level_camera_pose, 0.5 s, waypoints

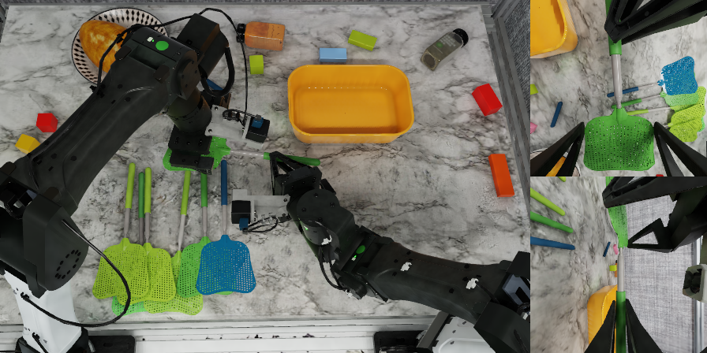R 30 705 300, -43 28 86, 2 -95 33, 12. L -76 698 325, 23 97 -4, -20 0 -98, 89. Camera 850, 2 93 36, 100 -2 0
R507676325457528586502405533012 L481675331523597496480500402089

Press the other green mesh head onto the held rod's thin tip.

R509677325459528587505405532000 L484676332526596493480498402048
